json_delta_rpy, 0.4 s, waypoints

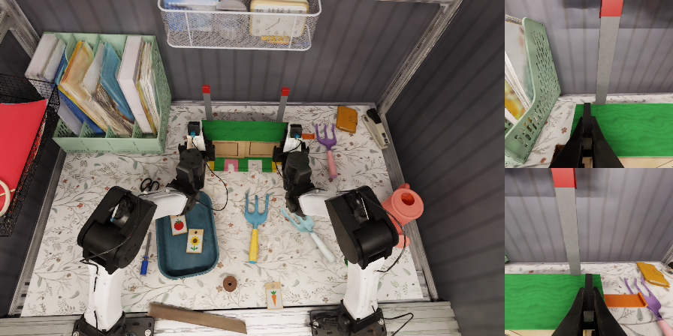R 532 -175 141, 99 -3 -10, -3 -100 0, 10. L 541 99 139, 99 -4 -10, -4 -100 0, 10. Camera 12 -1 908, 46 -7 -89, -4 -100 5

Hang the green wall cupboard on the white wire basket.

{"right": {"position": {"x": 6.1, "y": 1.9, "z": 79.9}, "rotation": {"roll": 0.2, "pitch": -0.2, "yaw": 0.0}, "grip": 0.00}, "left": {"position": {"x": 4.8, "y": 3.4, "z": 81.3}, "rotation": {"roll": -0.1, "pitch": -0.3, "yaw": 0.1}, "grip": 0.00}}
